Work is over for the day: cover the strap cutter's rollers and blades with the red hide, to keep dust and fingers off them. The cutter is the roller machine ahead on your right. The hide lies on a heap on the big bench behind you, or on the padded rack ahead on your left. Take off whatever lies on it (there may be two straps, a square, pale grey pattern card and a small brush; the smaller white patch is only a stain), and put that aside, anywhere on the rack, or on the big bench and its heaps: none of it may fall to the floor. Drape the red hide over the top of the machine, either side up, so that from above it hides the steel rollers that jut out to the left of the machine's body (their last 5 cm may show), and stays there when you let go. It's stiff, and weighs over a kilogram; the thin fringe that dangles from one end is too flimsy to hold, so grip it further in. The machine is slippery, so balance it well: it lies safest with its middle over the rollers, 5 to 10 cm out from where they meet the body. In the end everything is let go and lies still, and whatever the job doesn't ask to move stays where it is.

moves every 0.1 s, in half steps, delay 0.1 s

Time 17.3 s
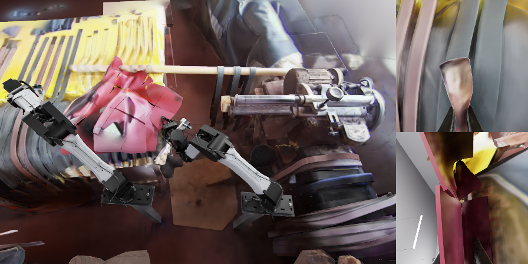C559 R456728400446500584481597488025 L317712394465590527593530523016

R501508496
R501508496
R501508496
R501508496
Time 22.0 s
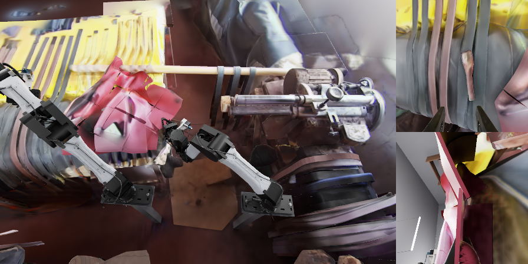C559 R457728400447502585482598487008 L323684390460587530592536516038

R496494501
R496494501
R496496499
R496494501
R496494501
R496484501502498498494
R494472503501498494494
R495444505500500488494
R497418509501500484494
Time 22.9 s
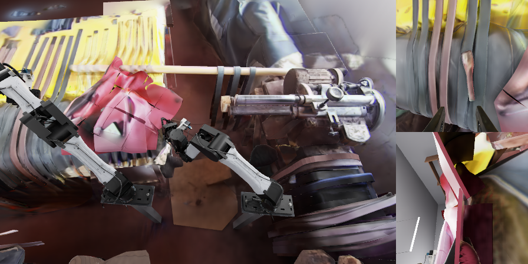C559 R456726400447505585485598485008 L323684390460586531592537516038

R501398508503498481494
R503386508505498481494
R509372507507498483494
R513364506510498486494
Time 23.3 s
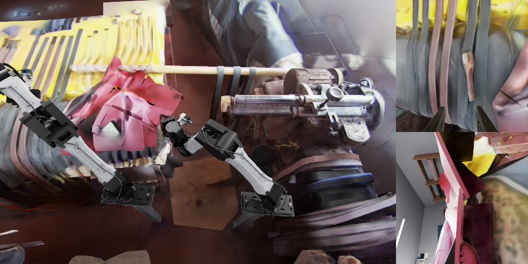C559 R457716399449518584501598480008 L323684390460586531592537516038

R517354505510496488494
R519346505512496488494
R523330504514494489494
R525316506517494491494
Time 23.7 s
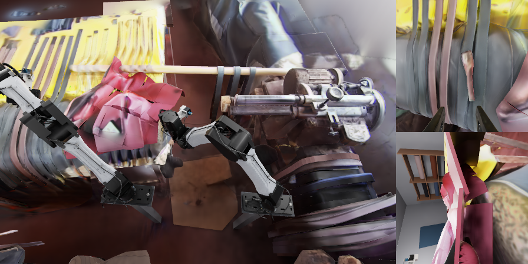C559 R460705397452530582520595477008 L323684390460586531592537516038

R529308505517492495494
R530304507518492499494
R526298510519490503494
R524286512521490507494
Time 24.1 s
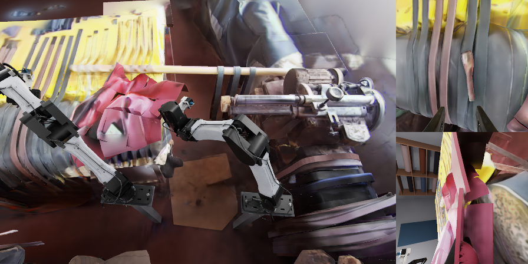C559 R464691393453541578537589475008 L323684390460586531592537516038

R529272515524492512494
R529268515525494516494
R529284515526496520494
R530298519526498522494
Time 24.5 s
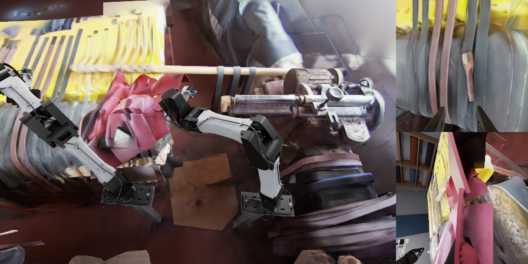C559 R468676390453548574549584477008 L323684390460586531592537516038

R524318522527500528494
R516328526528502532494
R507338529529504538494
R503342532531504539494
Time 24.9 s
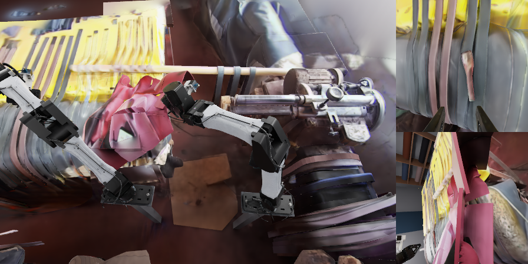C559 R471672389454552572554581476008 L323684390460586531592537516038

R500344535531504541494
R500344535531504541494
R500344535531504541494
R500344535531504541494
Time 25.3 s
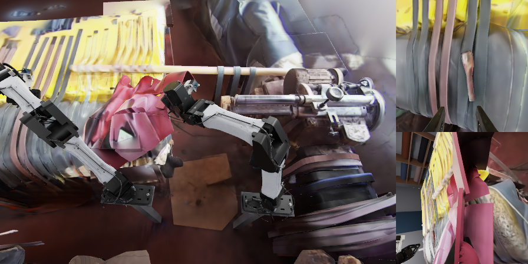C559 R472671389454552572554581476008 L323684390460586531592537516038

R499350533531504541494
R497366531529506540494
R493390532526508536494
R487410533524510533494
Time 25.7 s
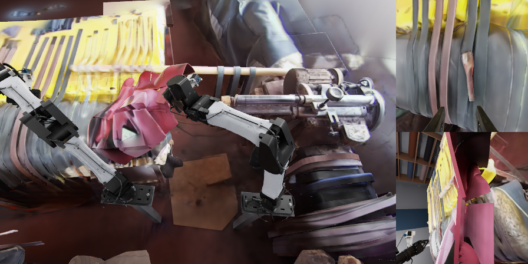C559 R473662389450548572551584480008 L323684390460586531592537516038

R487422531523510531494
R487426531521510531494
R489432530521510529494
R488434528521508529494
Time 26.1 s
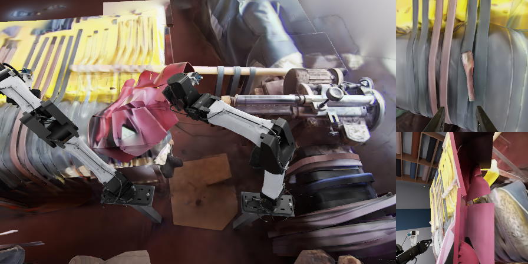C559 R473661389449546573550585480008 L323684390460586531592537516038

R488436528521508527494
R490440526520508525494
R492446524518508521494
R493452521517506517494
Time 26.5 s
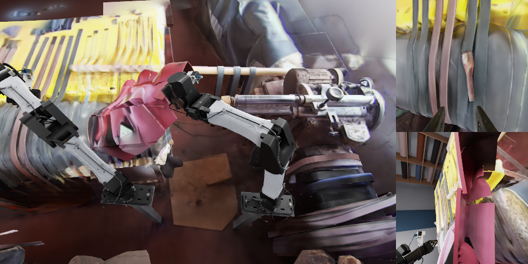C559 R472658390448543574545587482008 L323684390460586531592537516038

R495456521517506515494
R495456519517506515494
R493456519517506515494
R493456519517506515494
R493456519517506515494
R493456519517506515494
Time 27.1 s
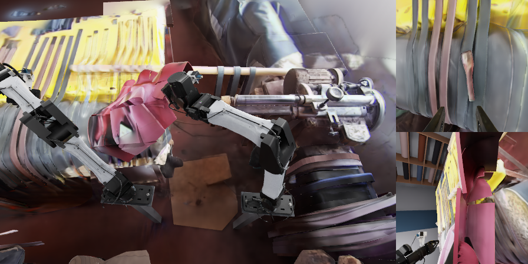C559 R472658390448542574545588482008 L323684390460586531592536516038

R493456517517504515494
R493458517517504515494
R493458517515504516494
R493458517514504514494
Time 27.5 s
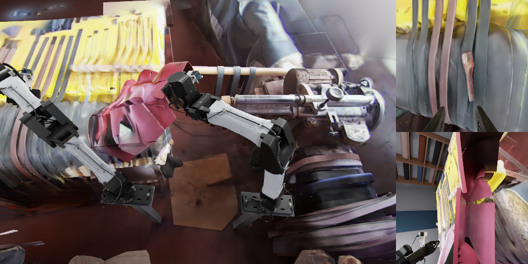C559 R472658390448542575545588482008 L323684390460586531592536516038

R493458517514504514494
R492458515514504514494
R495446517515502516494 L512494500503500493500
R499434516515500516494 L527490502506500487500
R509404517517498517494 L561478502515502471508
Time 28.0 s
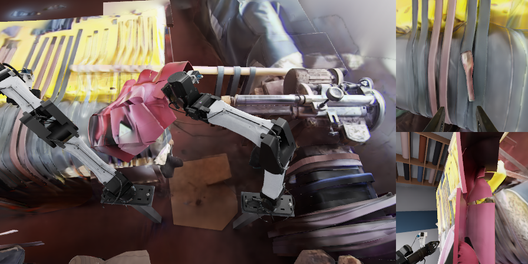C559 R472657391448541575544588482008 L324684390461587531592535516038

R519378515517496519494 L589466501523502458508
R526356508518492521494 L613450497528500447511
R528340495520486525494 L627428495531498444507
R529328479521480529494 L636406492533496442509
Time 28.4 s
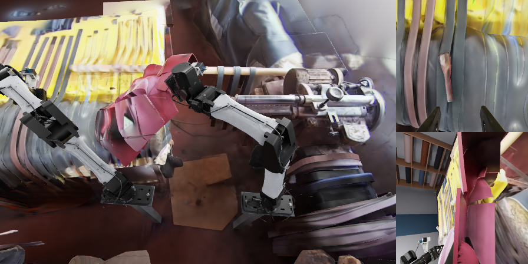C559 R478648397453539579545588483008 L335684392482590539598513516052

R526320461519474531494 L638396489533496442506
R515310447518464536494 L640400487533494440509
R501302435519454539494 L637406485530494438506
R495298424520444545494 L638416489528494437508
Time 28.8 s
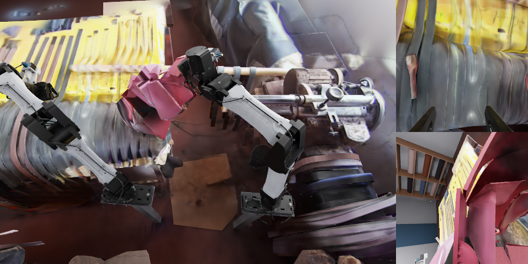C559 R493635402460537584545587483008 L352672392504586551597485518062

R492296416518438550493 L639426493523494433505
R482290404517430556493 L642442501521494432506
R470282395520424561493 L645452508519494430500
R470284391523420563493 L652456509519494430505
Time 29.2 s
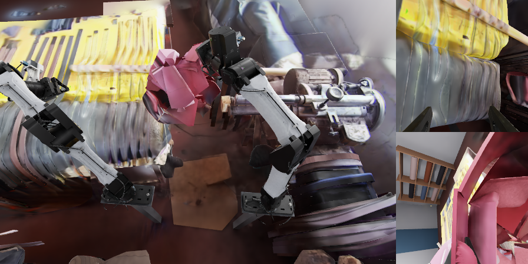C559 R508620405461535585542589483008 L370667392527577558587455519070

R475294389523418563493 L648452510519494432500
R484310391520418561493 L638450503517494432505
R493326398518422558493 L632448500515494435500
R500342403517424554493 L627452493513496433506
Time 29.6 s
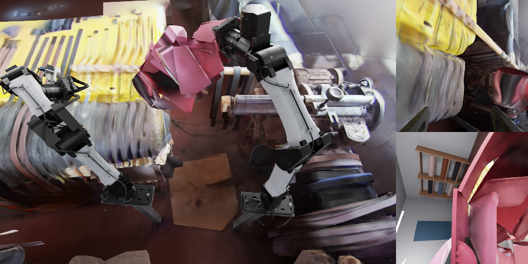C559 R520601404449522583528596492008 L391666393549562562568429518075

R499354407514424550493 L625454485509498432500
R493376412514424546493 L618454478507500432505
R487394419511424545493 L613456473505500434500
R466428431506426537493 L597458472504500440500
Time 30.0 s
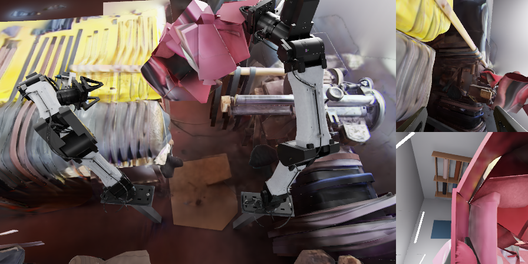C559 R538586403447509584516599499008 L408665391565544562542411519081

R453448435503426532493 L582458470504502449500
R434454434504428526493 L557458478506500463500
R424458434504428524493 L541464481505500471500
R412460434504430522493 L526468486505500481500
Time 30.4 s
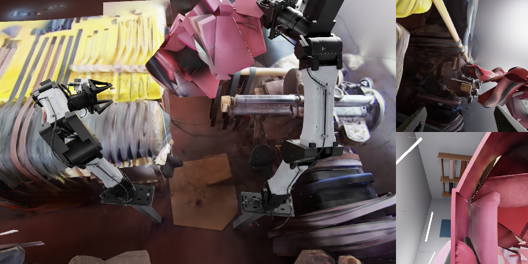C559 R546584403444506583510599500008 L418663388573532561524405520081

R407466438504432522493 L518470489506500487500
R405472443501434520493 L514474489504500489500
R408478446501438518493 L514476488505500491500
R413482450499440518493 L516476487505500491500
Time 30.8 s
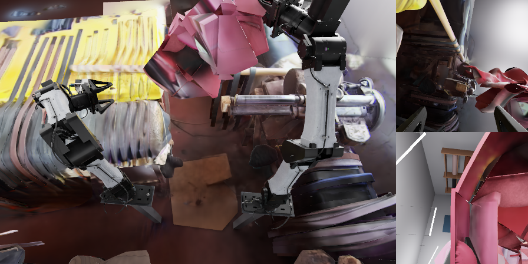C559 R545582401441503581509600502008 L418662388573529562522404520081

R415484451499442516493 L516478487505500493500
R421484454499444516493 L512480488503500493500
R426486456498446514493 L507486493
R434486458500452512493 L504496497
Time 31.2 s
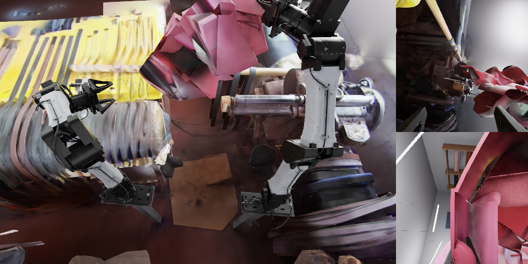C559 R542581400436502577504600501008 L420659387574526562519403517082

R447486464503458508493
R461484470507466505493
R472482476511472502493
R479484483510480500493
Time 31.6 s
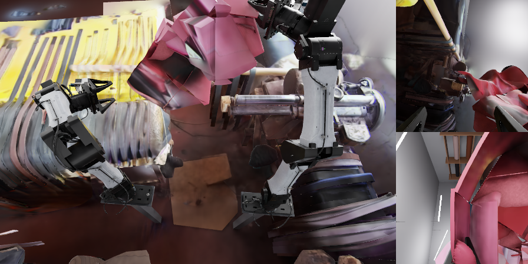C559 R537581397427501569500600498008 L420659387574525562518403517082

R486486488510484500493
R491488493510490498493
R493490497508494499493
R498494500506498499493
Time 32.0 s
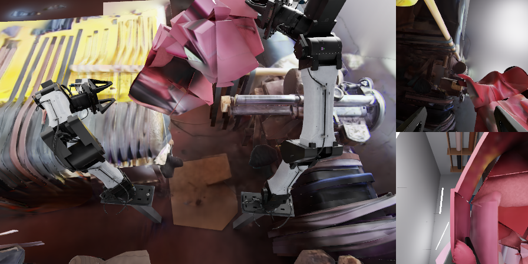C559 R534580395422499563500600501008 L420659387574525562518403517082

R501494504
R505492503506504499493
R503492504506504499493
R505494503
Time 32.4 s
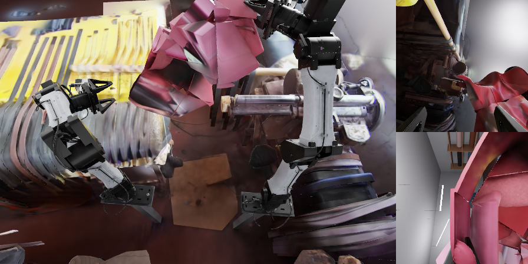C559 R534580395422499562500600501008 L420659387574525562518403517082

R505494503
R505494503
R502494502
R502496500
